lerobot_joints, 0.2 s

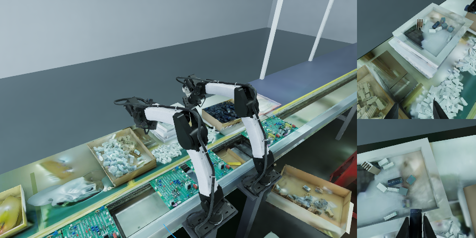R joints 5 122 110 -42 9 13, 557 -130 166, 61 -8 -79, -17 -99 -3, 16. L joints 12 113 98 -43 38 44, 498 155 187, 53 -52 -67, -70 -72 0, 42. Camera -310 550 824, 67 -48 -56, -58 -82 0
{"right_j1.pos": 5.3, "right_j2.pos": 121.9, "right_j3.pos": 110.2, "right_j4.pos": -41.5, "right_j5.pos": 8.5, "right_j6.pos": 13.0, "right_grip.pos": 17, "left_j1.pos": 11.7, "left_j2.pos": 113.4, "left_j3.pos": 98.2, "left_j4.pos": -43.0, "left_j5.pos": 38.4, "left_j6.pos": 44.4, "left_grip.pos": 46}

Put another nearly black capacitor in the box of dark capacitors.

{"right_j1.pos": 5.1, "right_j2.pos": 119.1, "right_j3.pos": 108.1, "right_j4.pos": -41.5, "right_j5.pos": 8.4, "right_j6.pos": 12.4, "right_grip.pos": 10, "left_j1.pos": 11.7, "left_j2.pos": 113.4, "left_j3.pos": 98.2, "left_j4.pos": -43.0, "left_j5.pos": 38.4, "left_j6.pos": 44.4, "left_grip.pos": 45}
